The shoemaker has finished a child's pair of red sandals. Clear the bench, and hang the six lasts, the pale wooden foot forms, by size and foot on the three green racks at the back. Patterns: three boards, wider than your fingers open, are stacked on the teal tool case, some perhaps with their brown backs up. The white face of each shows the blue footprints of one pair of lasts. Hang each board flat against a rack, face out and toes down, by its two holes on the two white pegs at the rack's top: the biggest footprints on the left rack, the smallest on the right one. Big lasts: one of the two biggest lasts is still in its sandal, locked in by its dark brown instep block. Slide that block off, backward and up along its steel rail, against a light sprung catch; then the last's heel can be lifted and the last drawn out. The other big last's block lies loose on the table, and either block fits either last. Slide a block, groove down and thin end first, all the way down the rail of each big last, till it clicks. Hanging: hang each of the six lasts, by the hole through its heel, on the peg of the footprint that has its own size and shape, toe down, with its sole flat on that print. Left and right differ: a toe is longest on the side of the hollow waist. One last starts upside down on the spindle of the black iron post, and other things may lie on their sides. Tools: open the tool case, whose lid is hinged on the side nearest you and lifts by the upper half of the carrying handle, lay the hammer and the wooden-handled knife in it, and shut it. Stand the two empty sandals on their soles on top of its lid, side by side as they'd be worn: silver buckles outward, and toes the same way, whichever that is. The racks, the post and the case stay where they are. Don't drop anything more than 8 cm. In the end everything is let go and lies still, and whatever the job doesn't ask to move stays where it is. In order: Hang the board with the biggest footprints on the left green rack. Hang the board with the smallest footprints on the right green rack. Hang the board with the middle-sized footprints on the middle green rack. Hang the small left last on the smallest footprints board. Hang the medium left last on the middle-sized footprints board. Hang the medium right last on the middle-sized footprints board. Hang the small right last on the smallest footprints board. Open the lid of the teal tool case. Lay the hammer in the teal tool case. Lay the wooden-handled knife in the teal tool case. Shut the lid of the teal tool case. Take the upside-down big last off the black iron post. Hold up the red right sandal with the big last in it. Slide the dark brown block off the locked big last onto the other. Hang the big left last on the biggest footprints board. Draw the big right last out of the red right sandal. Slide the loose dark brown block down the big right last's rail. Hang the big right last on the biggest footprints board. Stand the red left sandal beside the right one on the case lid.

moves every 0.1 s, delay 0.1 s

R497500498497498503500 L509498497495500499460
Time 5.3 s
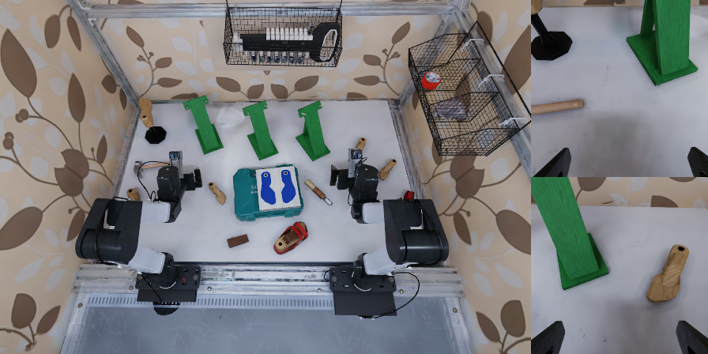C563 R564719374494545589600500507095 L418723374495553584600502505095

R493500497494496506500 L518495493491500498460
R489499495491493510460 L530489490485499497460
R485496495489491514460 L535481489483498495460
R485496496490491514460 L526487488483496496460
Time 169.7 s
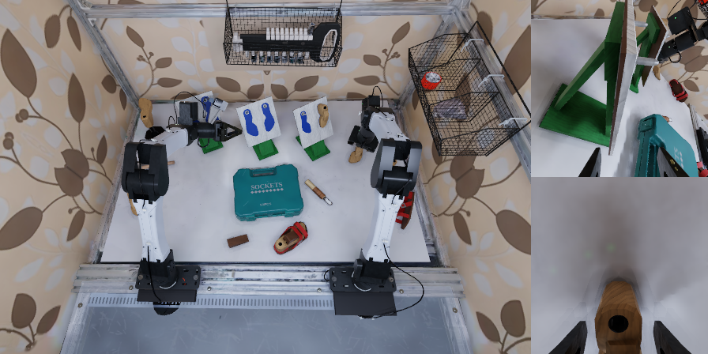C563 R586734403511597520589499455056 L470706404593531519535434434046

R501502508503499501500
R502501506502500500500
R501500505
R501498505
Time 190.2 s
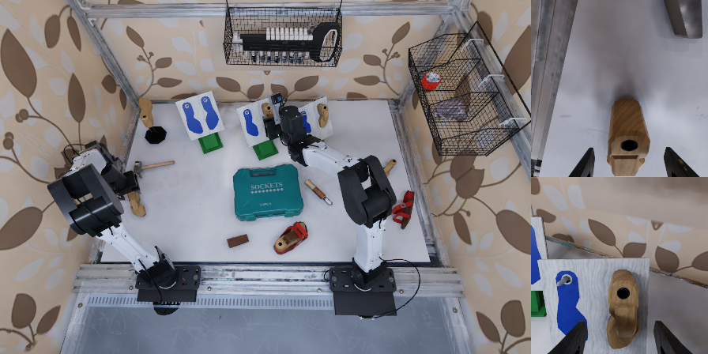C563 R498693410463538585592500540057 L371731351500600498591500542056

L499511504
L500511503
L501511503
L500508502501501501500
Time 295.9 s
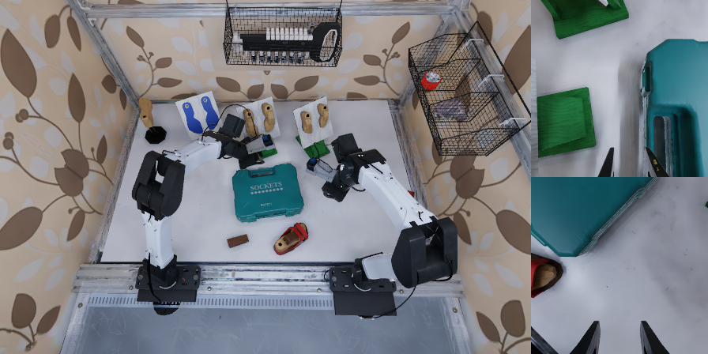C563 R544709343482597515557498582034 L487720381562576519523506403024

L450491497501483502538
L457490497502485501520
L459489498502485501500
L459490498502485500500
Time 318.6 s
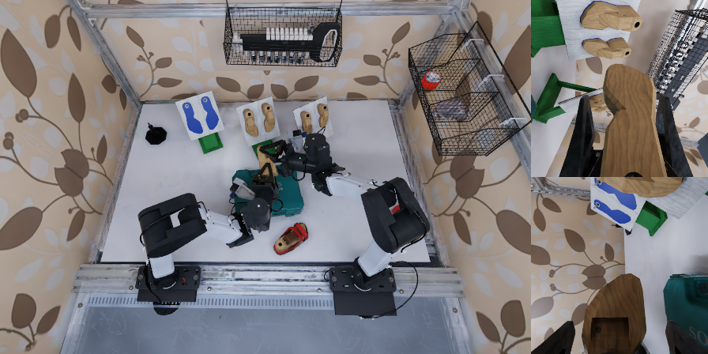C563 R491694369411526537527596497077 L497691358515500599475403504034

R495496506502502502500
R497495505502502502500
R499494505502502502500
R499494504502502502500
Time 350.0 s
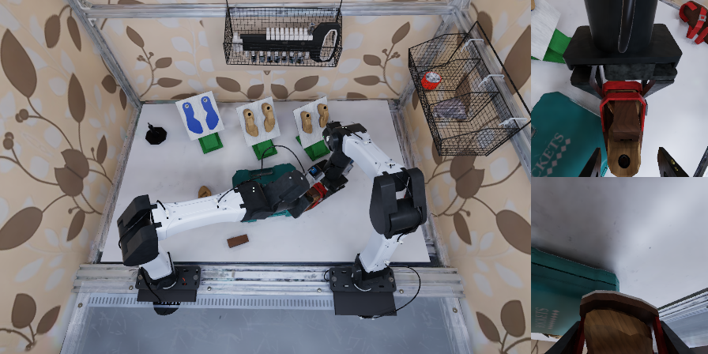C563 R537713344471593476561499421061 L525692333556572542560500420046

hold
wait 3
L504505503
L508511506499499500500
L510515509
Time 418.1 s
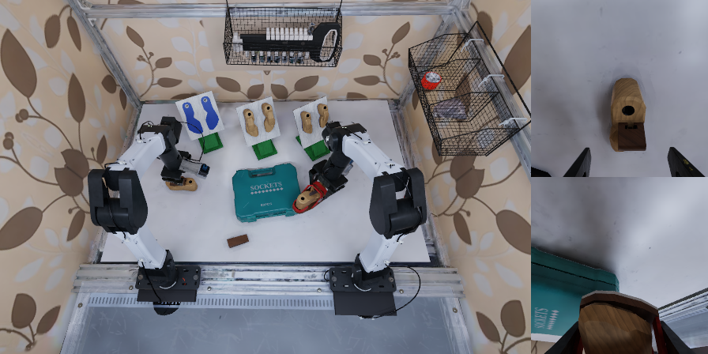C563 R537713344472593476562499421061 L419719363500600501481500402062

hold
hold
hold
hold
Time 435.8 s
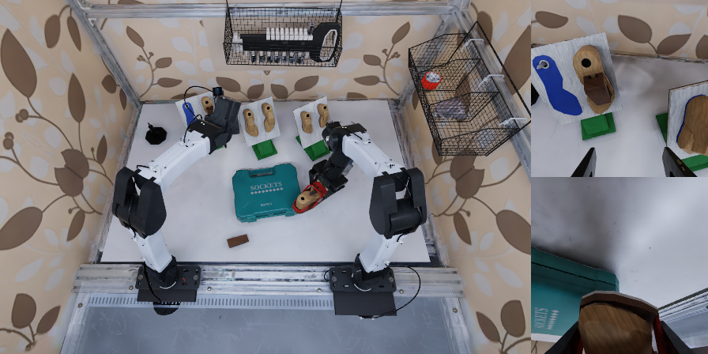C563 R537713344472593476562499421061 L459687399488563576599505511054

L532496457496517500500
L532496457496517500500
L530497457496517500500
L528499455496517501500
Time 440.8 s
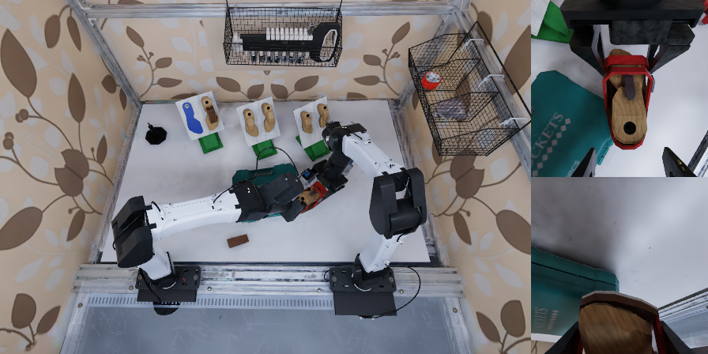C563 R537713344472593476562499421061 L518697331551577538561499421054

hold
hold
hold
hold
hold
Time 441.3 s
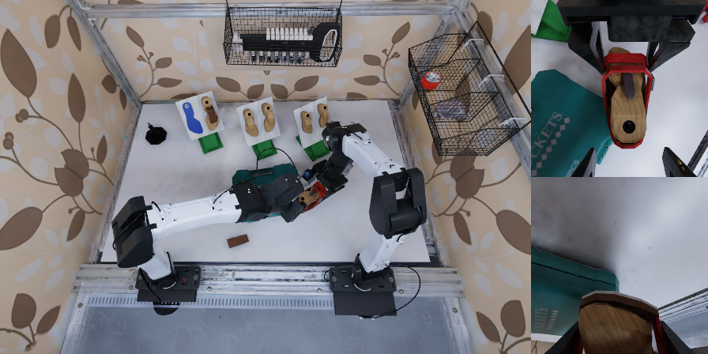C563 R537713344472593476562499421061 L518697330551578538561499421054

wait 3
L503506503
L506513505
L509518507501500499500
L512521509
L512522509
L511521509500500500500
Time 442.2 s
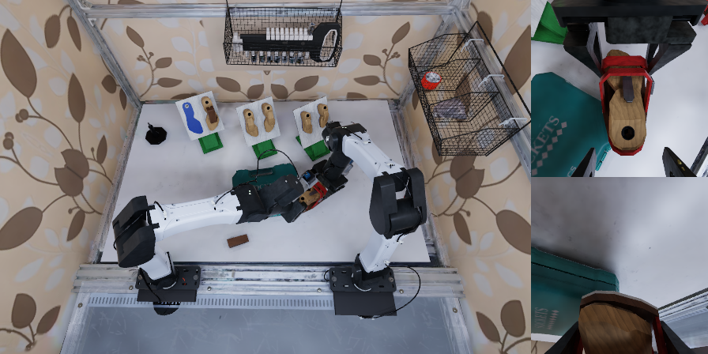C563 R537713344472593476562499421061 L520700331552576538561498420054

L510519508
L509518508501500499500
L509518508
L508519508
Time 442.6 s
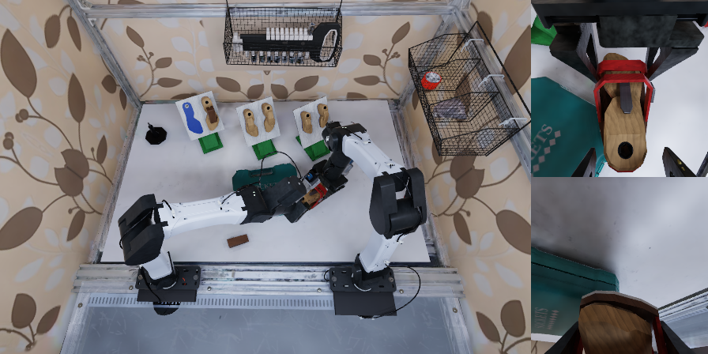C563 R537713344472593476562499421061 L522702332554575539560498420054

L507515507
L506511507
L504510506
L504509506
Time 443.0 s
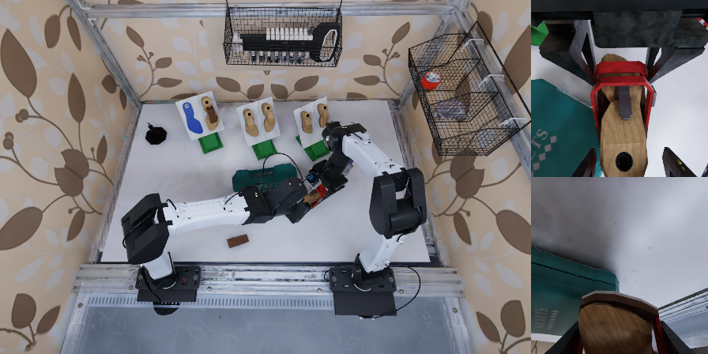C563 R537713344471593476562499421061 L523703332554575539560498420054

L503509506
L504509506
L504509506
L504509506
L503507506
L503501505
L503495503
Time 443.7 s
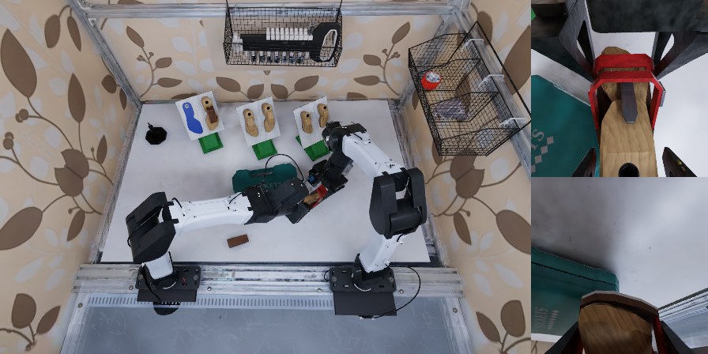C563 R537713344471593476562499421061 L523707333552577538561499420054

L504494501
L502497500
hold
hold
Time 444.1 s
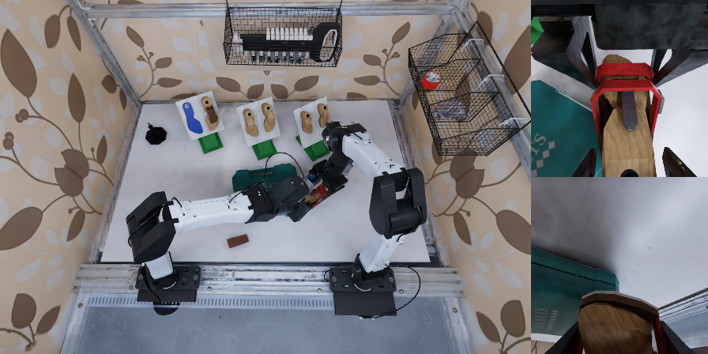C563 R537713344471593476562499421061 L524706334553575539560499420054

hold
L499501499500500500460
L499501499500500500460
L499501499500500500466
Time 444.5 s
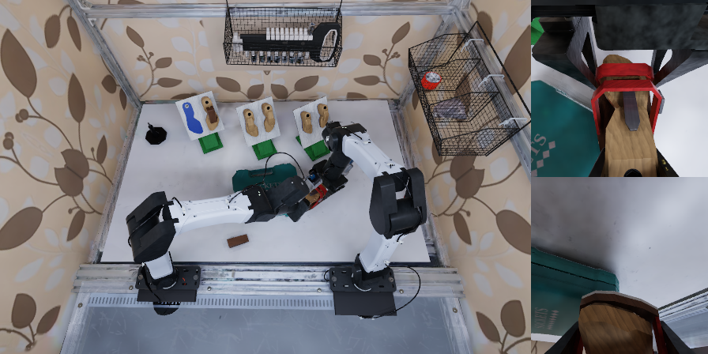C563 R537713344472593476562499421061 L524706334553575539560499420034

L499501499500500500467
L499501499500500500467
L499501499500500500467
hold
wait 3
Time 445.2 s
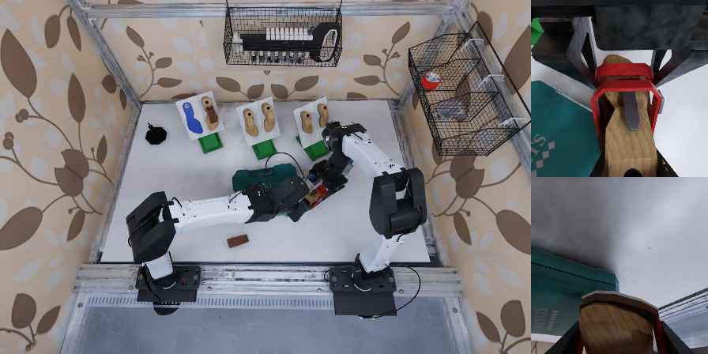C563 R537713344472593477562499421061 L524706334553575539560498420034

hold
hold
hold
L498499500
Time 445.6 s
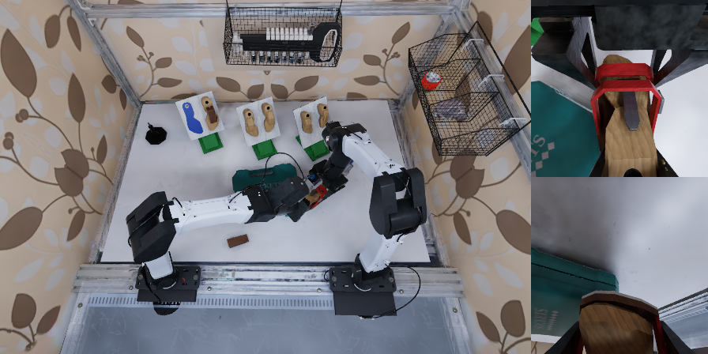C563 R537713344472593477562499421061 L524706334554575539560498420034

L498497500499499501490
L498496499498499502490
L498494499497499504490
L498492499496499505490
L499492500495499505490
L501493500495499505490
L502493501494498504490
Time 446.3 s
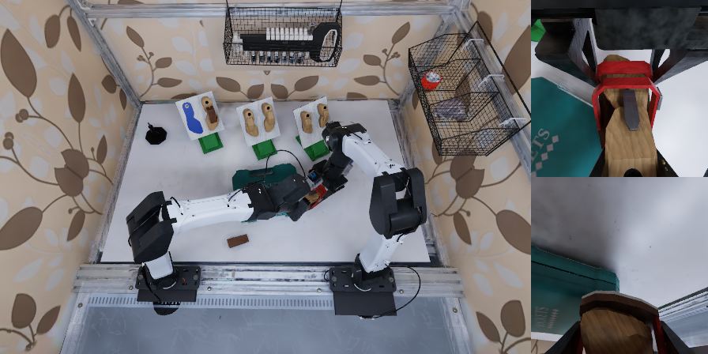C563 R536713344471593476562499421061 L523704333550579537560499420034

L502493502494498504490
L502493502494498504490
L502492502495498504490
L502493502495498504490
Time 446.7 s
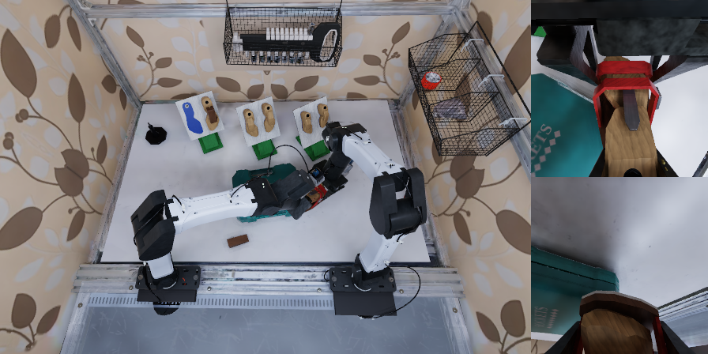C563 R536713344471593476562499421061 L524702333546582533561499421034

L500493501495499504490
L498493500495499505490
L496493500495498505490
L496492499495498505490
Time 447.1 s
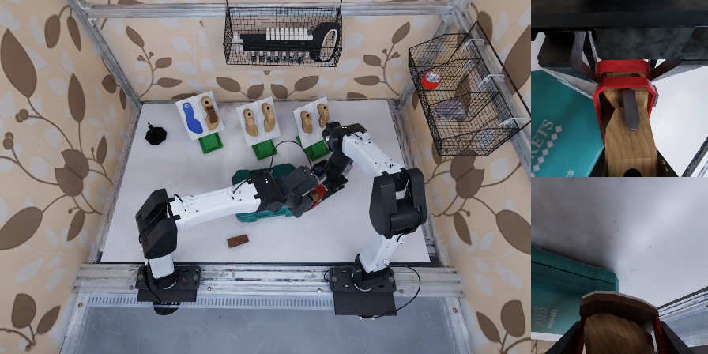C563 R536713344471593476562499421061 L523700333542586530560498420034

L492484492496499503490
L489475484496500502490
L482477481498500502490
L477476480500499501490
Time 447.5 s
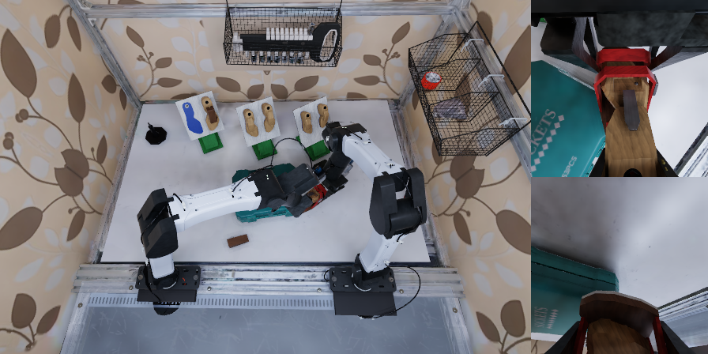C563 R536713344471593476562499421061 L520699331537589527561499421034

L478473482502499498490
L480474485503498495490
L482476487504498494490
L482477489504498494490
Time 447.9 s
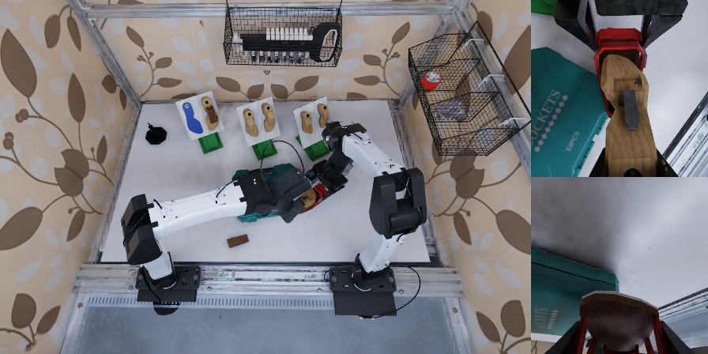C563 R537713344471593476562499421061 L513694325539588527560498420034

L490482495504498495490
L498488502503498496490
L503495505502498498490
L503500506501498499490
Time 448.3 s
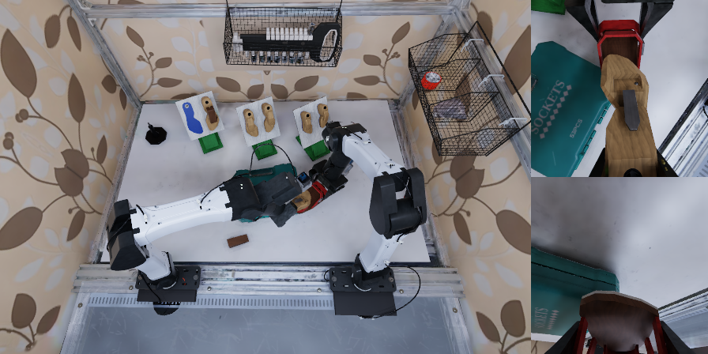C563 R537713344471593477562499421061 L510691323541587529560498420034

L503502506500499500490
L503501506
L503501504
L503501504
L503500504
L503500504
L503499504
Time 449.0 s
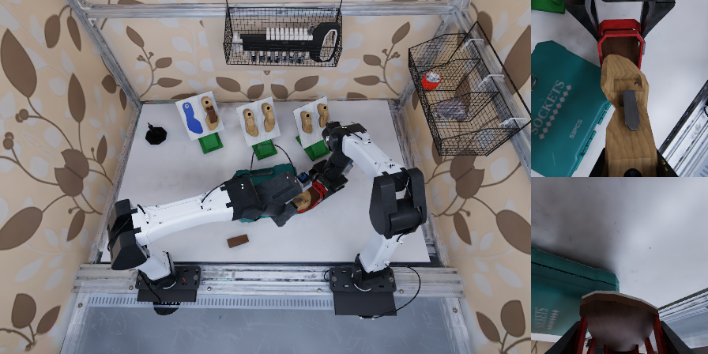C563 R537713344471593477562499421061 L510692323540587528560498420034

L503498503
L504496502
L503495501
L503495501
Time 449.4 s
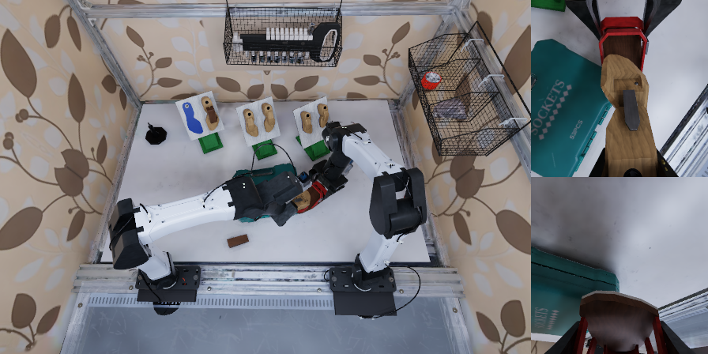C563 R537713344471593477562499421061 L511693324540587528560498420034

L502495501
L502497500
hold
hold
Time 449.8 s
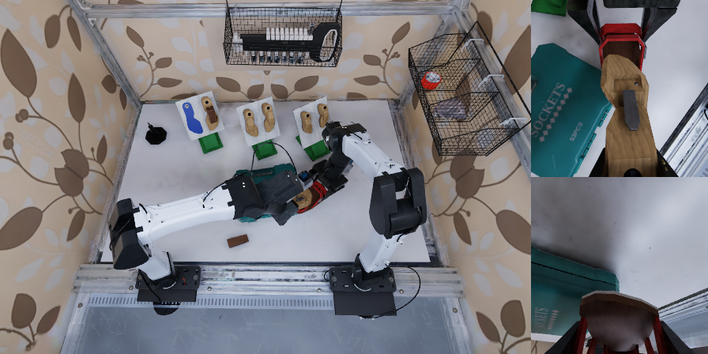C563 R537713344471593477562499421061 L511691324541586529560498420034

hold
L499495498501499500490
L498489497
L492483493
L484479490
L475485493502501499490
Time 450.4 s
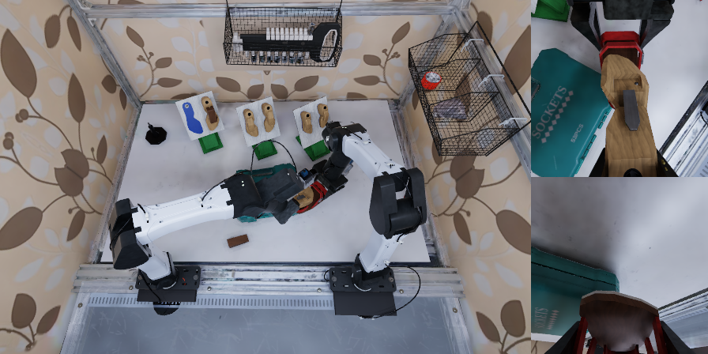C563 R537713344471593477562499421061 L512689324542586529560498420034

L469487499503502497490
L459489506505503495490
L455493511506503495490
L459495511507504495490
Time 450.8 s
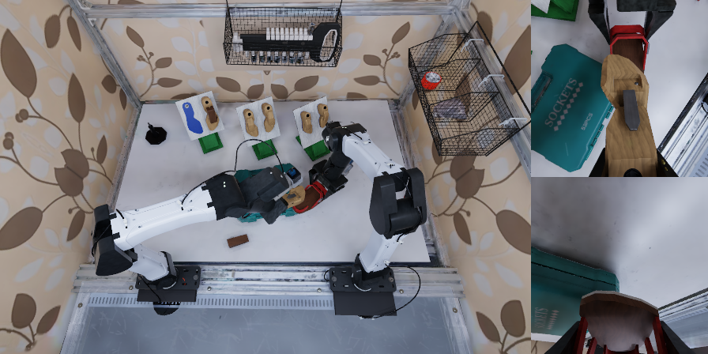C563 R537713344471593477562499421061 L501685325545584532560498420034

L462496510507505494490
L464497511507505494490
L462500513507505494490
L462501514507505495490
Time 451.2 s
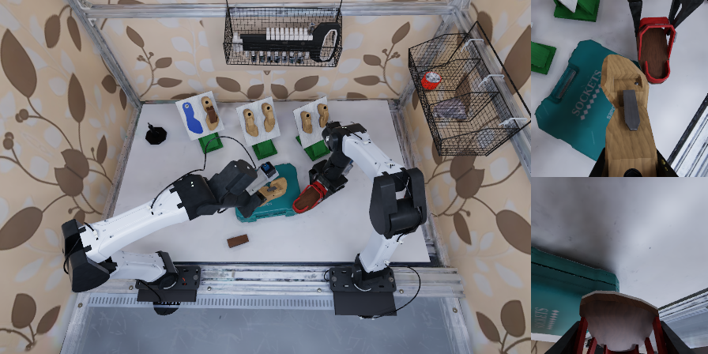C563 R537713344471593477562499421061 L487685331549579537560501420034

L463503514507506495490
L465504514507507495490
L466507513507509495490
L468508513506510496490
